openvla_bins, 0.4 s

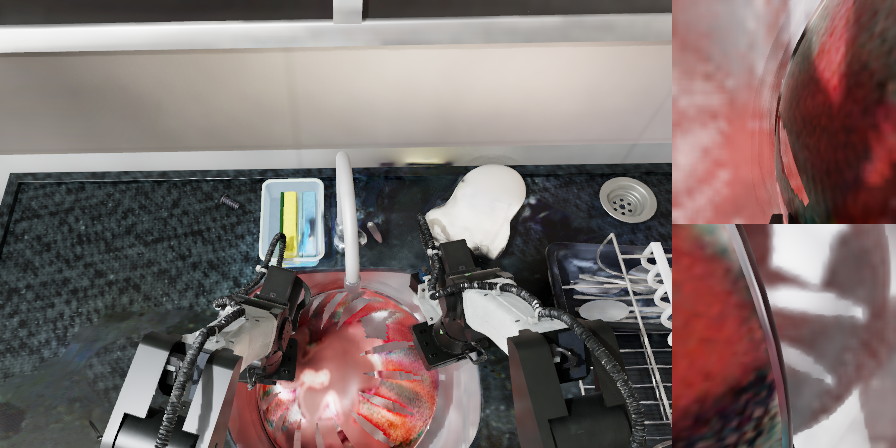R 158 211 992, -14 51 85, 93 -23 29, 0. L -120 238 1000, -12 46 88, 99 10 8, 3. Camera 912, -1 -49 -87

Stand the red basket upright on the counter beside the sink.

124 127 123 121 123 137 0 127 122 121 126 130 129 10
